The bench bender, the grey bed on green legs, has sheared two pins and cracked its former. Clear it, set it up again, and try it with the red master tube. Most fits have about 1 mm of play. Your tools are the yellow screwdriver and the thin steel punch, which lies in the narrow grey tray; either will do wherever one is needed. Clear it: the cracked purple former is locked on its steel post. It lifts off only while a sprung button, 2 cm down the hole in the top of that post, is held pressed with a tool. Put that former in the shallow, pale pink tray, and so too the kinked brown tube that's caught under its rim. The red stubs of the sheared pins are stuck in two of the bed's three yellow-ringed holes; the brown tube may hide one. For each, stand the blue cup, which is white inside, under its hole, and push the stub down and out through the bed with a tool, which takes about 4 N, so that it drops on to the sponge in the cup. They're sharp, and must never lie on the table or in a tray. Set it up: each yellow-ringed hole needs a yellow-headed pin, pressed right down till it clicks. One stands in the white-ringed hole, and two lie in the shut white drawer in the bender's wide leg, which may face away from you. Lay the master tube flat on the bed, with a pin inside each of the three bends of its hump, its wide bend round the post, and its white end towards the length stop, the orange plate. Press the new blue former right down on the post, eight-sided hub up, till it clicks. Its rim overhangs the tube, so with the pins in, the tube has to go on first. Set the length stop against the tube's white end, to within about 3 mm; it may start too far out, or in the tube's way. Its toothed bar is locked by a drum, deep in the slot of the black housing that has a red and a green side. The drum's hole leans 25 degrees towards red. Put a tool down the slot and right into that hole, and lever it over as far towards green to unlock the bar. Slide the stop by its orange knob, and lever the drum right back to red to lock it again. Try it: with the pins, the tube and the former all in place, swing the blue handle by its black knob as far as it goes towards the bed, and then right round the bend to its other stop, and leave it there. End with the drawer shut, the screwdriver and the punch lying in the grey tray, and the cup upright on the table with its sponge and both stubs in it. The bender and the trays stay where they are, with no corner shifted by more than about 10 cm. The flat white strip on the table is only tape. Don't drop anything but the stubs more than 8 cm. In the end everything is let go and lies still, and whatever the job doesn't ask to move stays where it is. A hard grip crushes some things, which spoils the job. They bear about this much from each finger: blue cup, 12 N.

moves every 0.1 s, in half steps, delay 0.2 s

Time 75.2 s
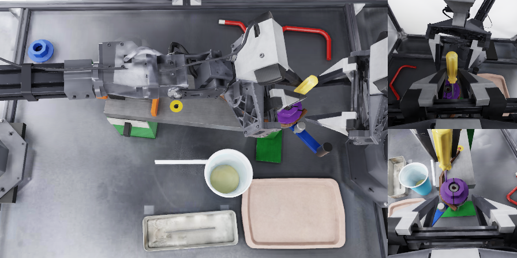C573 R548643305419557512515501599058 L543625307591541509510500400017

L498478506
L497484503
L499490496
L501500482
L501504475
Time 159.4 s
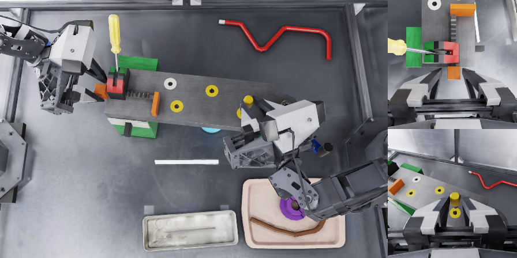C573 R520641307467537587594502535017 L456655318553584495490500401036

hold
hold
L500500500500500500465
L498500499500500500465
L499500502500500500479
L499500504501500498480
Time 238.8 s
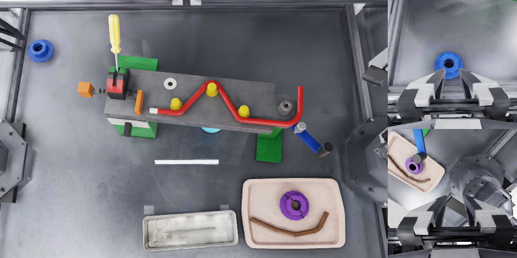C573 R579641288498600504576499564028 L396683360574567499501498400030

L500500500500500500505
hold
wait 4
L508512509500504500500
L515522513
L517522514500506500500
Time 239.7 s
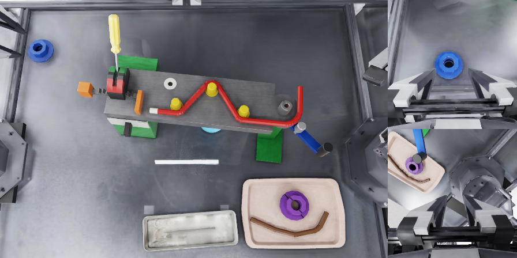C573 R579641288498600504576499564028 L396683360574567499501498400057

L519520508
L518518503
L518516501
L515508500
L514508496
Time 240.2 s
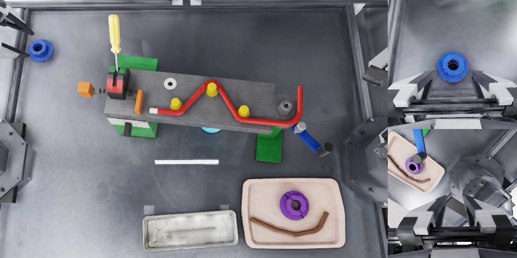C573 R579641288498600504576499564028 L399687362574567497498498400057

L514512496
L517514493
L518514491
L514510490
L509506490
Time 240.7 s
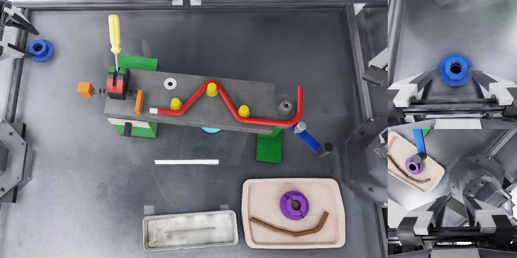C573 R579641288498600504576499564028 L401689363574567498498499400057

L507504490
L507504490
L505504489
L505504489
L507502492
L504500495
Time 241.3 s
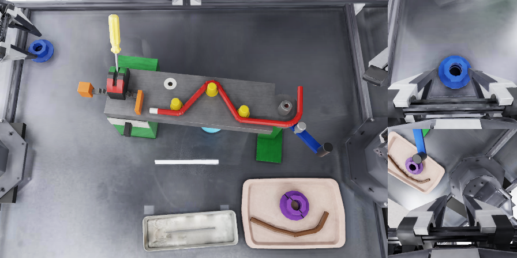C573 R579641288498600504576499564028 L402690363574567498498498400057

hold
hold
hold
hold
L499500502500500500460
L500498500500500500460
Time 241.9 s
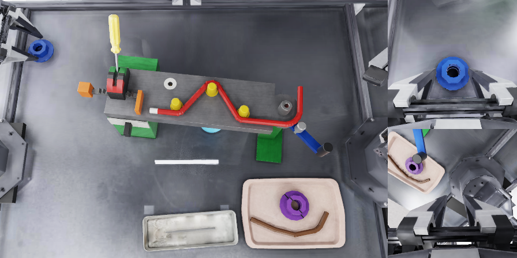C573 R579641288498600504576499564028 L402690362574567497498498400057

L498500499500500500460
L499500502500500500462
L499498502500500500461
L500500500500500500461
hold
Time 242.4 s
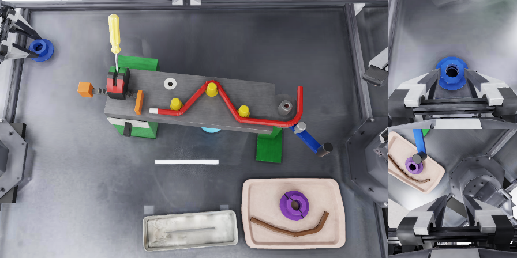C573 R579641288498600504576499564028 L402690362574567497498498400040

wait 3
L500472500
L500442500
L500412481
L501396463504498501490
L505392437
L506396420502496501490
L513400412500494500490
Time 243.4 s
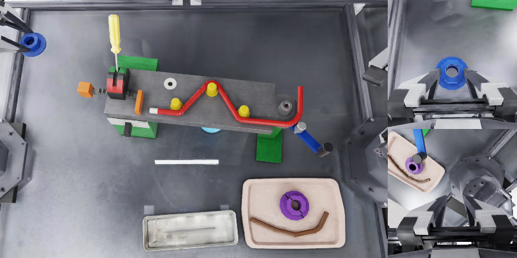C573 R579641288498600504576499564028 L403676357574567497498497400040

L521404410500494500490
L535406414501494498490
L545408415501494498490
L561416416
L571420419500496500490
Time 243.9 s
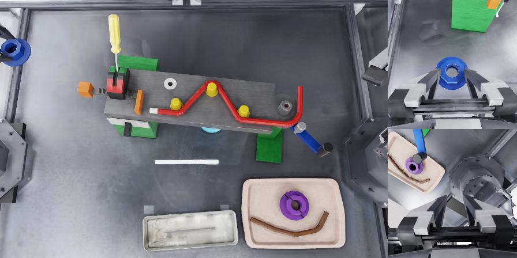C573 R579641288498600504576499564028 L408653339574568501503498400040

L572436436
L569448452
L565456466501496498490
L548464481
L550466486
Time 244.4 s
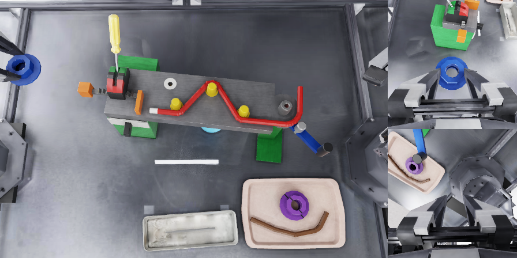C573 R579641288498600504576499564028 L422640323573569502506496400040

L558466489503494499490
L575460481505496497490
L559468487505498497490
L561470494505498497490
L568472498505494497490
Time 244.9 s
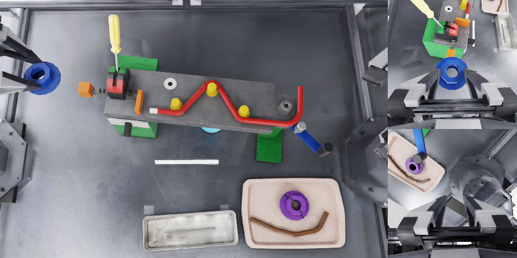C573 R579641288498600504576499564028 L434634316572569503507496400040

L585470490505496497490
L567476493
L568478498
L577478503503496497490
L590478494
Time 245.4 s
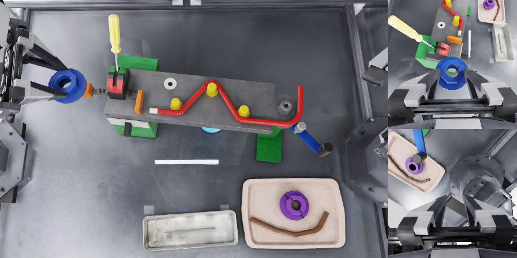C573 R579641288498600504576499564028 L447631312572570505509498400040

L572480497
L573482500505496497490
L583482503503494497490
L595482496504496495490
L573484500504498495490
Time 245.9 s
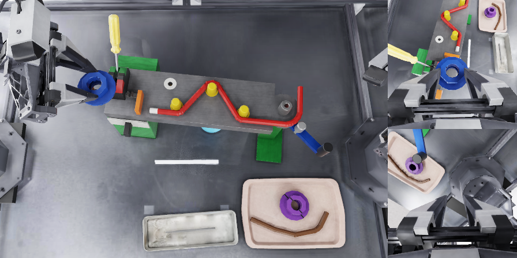C573 R579641288498600504576499564028 L461630310571570507511498401040

L575486502504498495490
L583484503504496495490
L594486500504496495490
L574484498504500495490
L575488502504498495490
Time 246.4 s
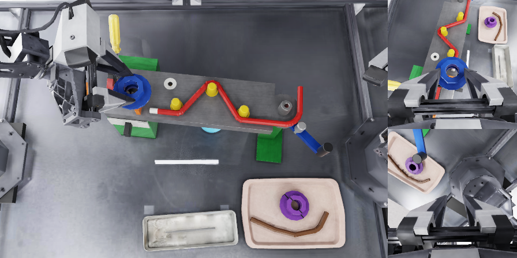C573 R579641288498600504576499564028 L476630309570571508513498401040

L584488505504498493490
L598488501504498493490
L575486502502498492490
L575488502502498492490
L584488505502498492490
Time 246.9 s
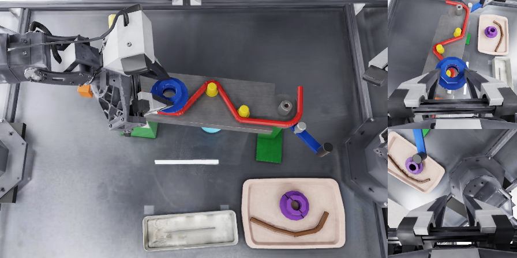C573 R579641288498600504576499564028 L491631308570571509514499401040

L595490504502498492490
L575486502502498492490
L574486504502498492490
L582488504502498492490
L593490504504498495490
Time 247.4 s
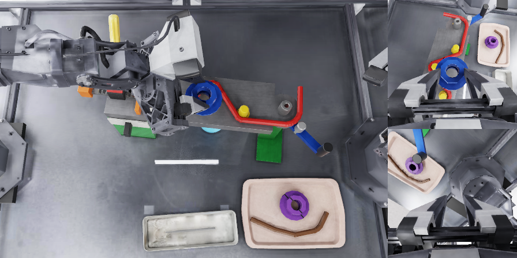C573 R579641288498600504576499564028 L506633308570571510516499401040

L572488503502498494490
L572488503502500492490
L582486506503498490490
L588488506502498492490
L569486507502498492490
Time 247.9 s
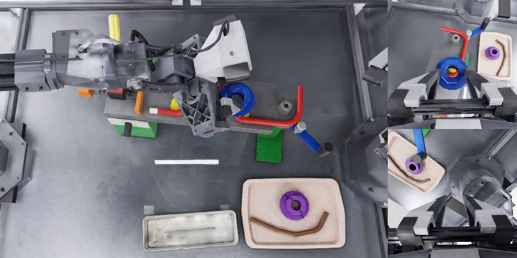C573 R579641288498600504576499564028 L521636308569571511517499401040

L560484504502500492490
L555480504502498492490
L551478503502498492490
L545478503503500490490
L539474504503500490490
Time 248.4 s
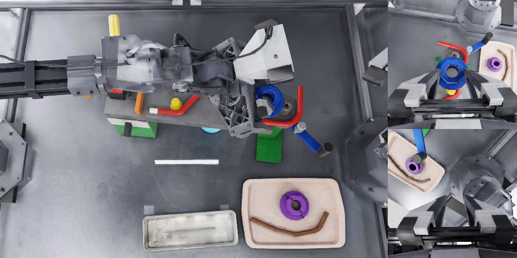C573 R579641288498600504576499564028 L534639309569572512518499402040

L532472506503500490490
L528474504502500492490
L526470504503500490490
L526470504503498490490
L526470504503498490490
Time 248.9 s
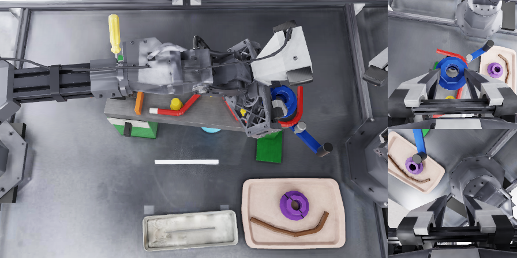C573 R579641288498600504576499564028 L539641309568572512518499402040

L520472502503500490490
L516468503503500490490
L511464504503500490490
L510466503503500490490
L510466503503500490490
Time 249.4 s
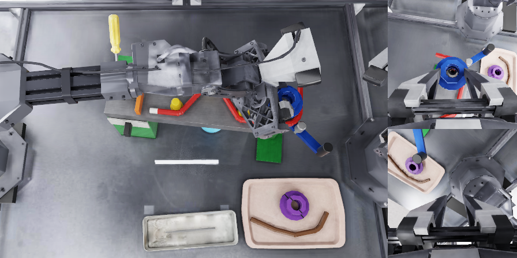C573 R579641288498600504576499564028 L542641309568572512518499402040

L510466503503500490490
L508472502502500492490
L506482502
L502488501
L501492498
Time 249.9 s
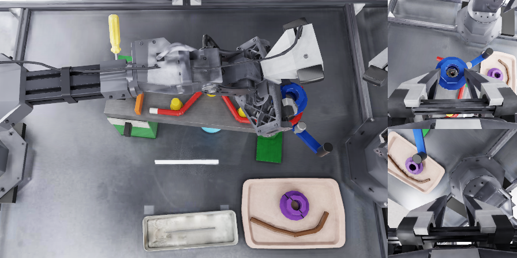C573 R579641288498600504576499564028 L543638310570570513518500402040

L500496500
hold
L500494500
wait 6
L500496500
hold
L499504497499500497490
L498510499
L498518499499500497490
L494512498
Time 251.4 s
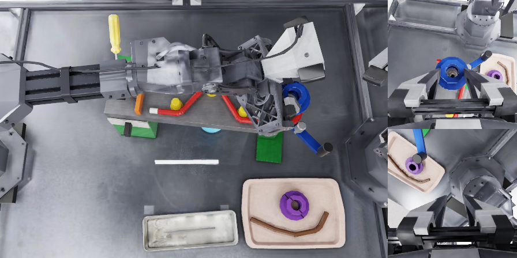C573 R579641288498600504576499564028 L544638310572568513518500402040

L495506496
L494498500
L492494498
L492496500
L494494498
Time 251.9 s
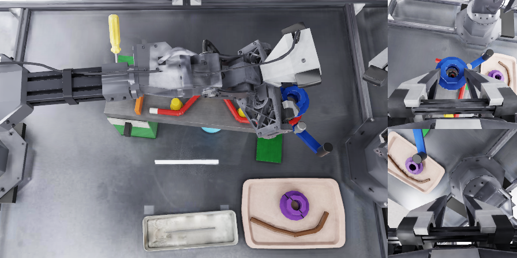C573 R579641288498600504576499564028 L544641310572568513518500402040

L496494499
hold
hold
hold
hold
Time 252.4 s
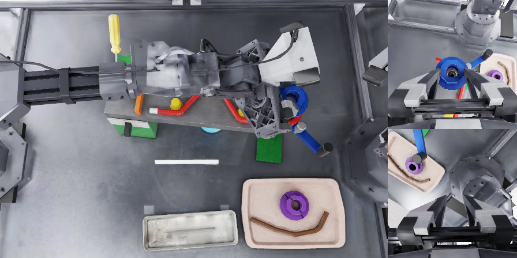C573 R579641288498600504576499564028 L544640309572568513518499402040

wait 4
L500506500
L501512503
L502512501
L502518501501500503490
L503518505
L504518501
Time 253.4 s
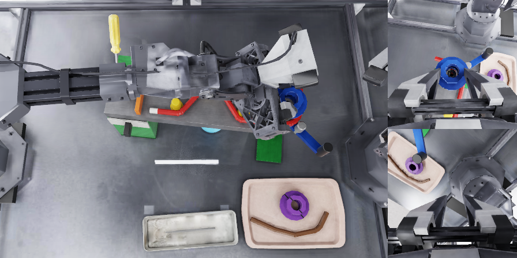C573 R579641288498600504576499564028 L543641309572568512518499402040

L504524501
L504530501499500504490
L502530501
L503534503
L504536501
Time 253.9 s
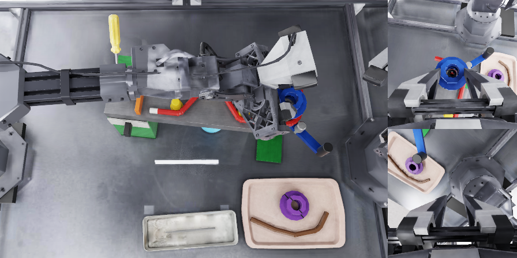C573 R579641288498600504576499564028 L543642309572568513518499402040

L504536501
L504538501
L503540503
L501540503
L501542503
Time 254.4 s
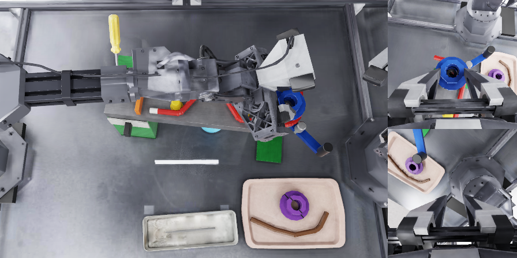C573 R579641288498600504576499564028 L544644309573568512518499402040

L501544503
L501544503
L501538503
L502536501
L502534501500500506490
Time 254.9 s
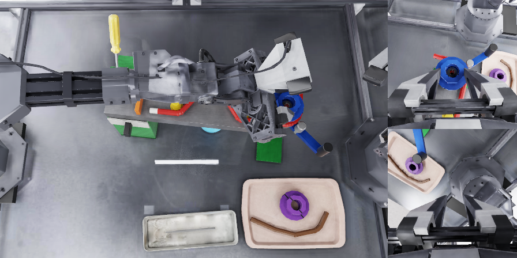C573 R579641288498600504576499564028 L544646309573567512518499402040

L502532501
L502534501500500506490
L502534501
L502532501
L501526503
L499514502
L499510502
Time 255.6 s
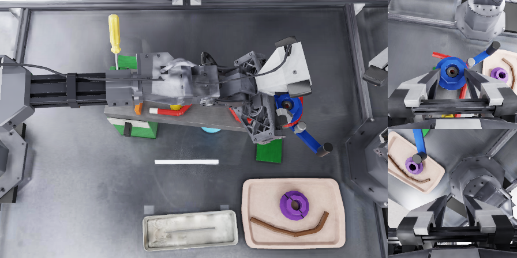C573 R579641288498600504576499564028 L544649309572568512518499402040

L499510502
L500508500
L499508502
L499514502
L500516500
L500520500
L499522502
L499524502
L499522502
L499522502
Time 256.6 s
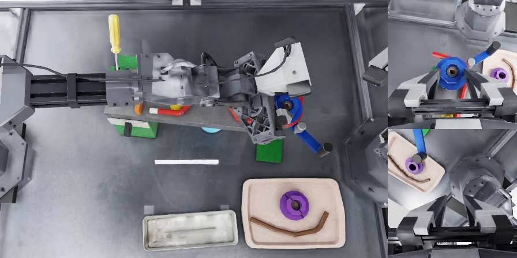C573 R579641288498600504576499564028 L544649309572568513518499402040

L500520500
L500522500
L500522500
L498524499
L500522500
L499522502
L500522500
L499520502
L498522499
L499522502
L499512502
L500500500
L499488502
L500480500
L500478500
L500480500
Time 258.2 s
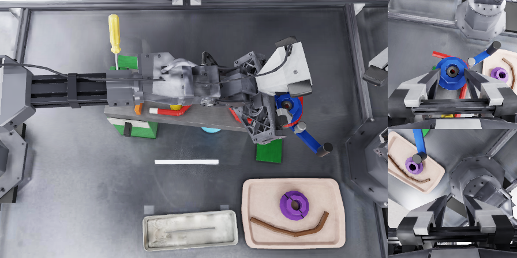C573 R579641288498600504576499564028 L544649309571569513518499402040

L502482501
L500484500
L500482500
L500484500
L502482501
L499484502
L500484500
L500480500
L500482500
L501482503
L500484500
L501484503
L500484500
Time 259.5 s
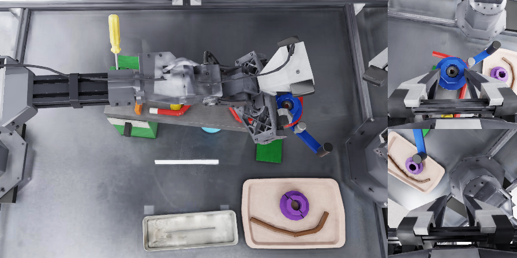C573 R579641288498600504576499564028 L544649309570570512518499402040

R500500500501500503506 L500484500501500498515
R500502500500500500506 L500484500501500498515
L502484501501500496514
L504482501
L504482501
L502484501
L501484503
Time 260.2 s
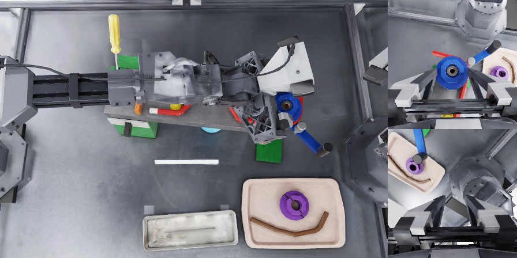C573 R579641288498600504577499564034 L544649309570570513518499402054

R471506499 L473474498
R442514499 L446458498500502500500
R421516499 L428456497
R441506501 L446474498
R441504501 L440492505500504506500
